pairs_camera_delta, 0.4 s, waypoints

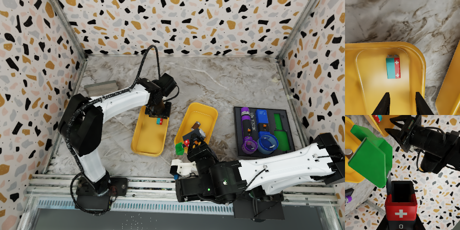R 78 78 645, -19 -67 72, -52 -55 -65, 27. L -50 1 873, 10 33 94, 98 11 -15, 34. Camera 842, -2 -50 -87

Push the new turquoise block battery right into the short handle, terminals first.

R: position x=+0 y=+0 z=+1 rotation rx=-0.4 ry=+0.4 rz=+0.2 grip=-13 | L: position x=-16 y=+9 z=+7 rotation rx=-1.3 ry=-3.1 rz=+0.1 grip=-1
